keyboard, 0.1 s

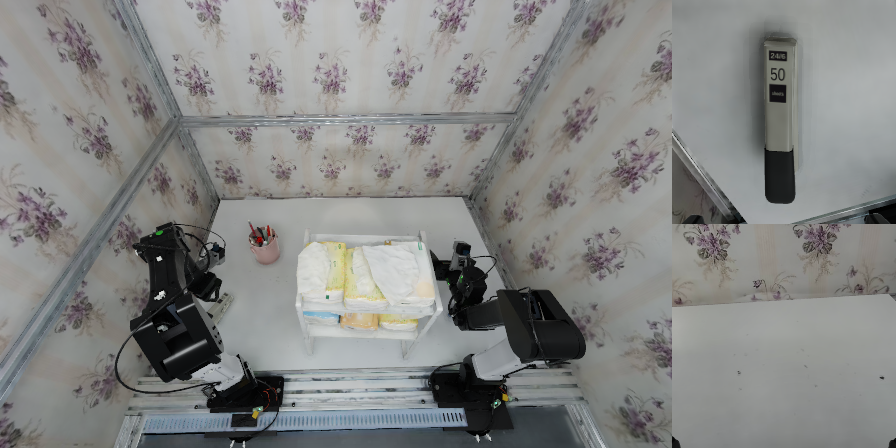R 369 759 509, 0 18 98, 100 6 -1, 93. L -372 729 351, 0 100 0, 93 0 -37, 72. Camera 876, 1 77 64, 100 -1 0

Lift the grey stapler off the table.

L> f19 w2 x9
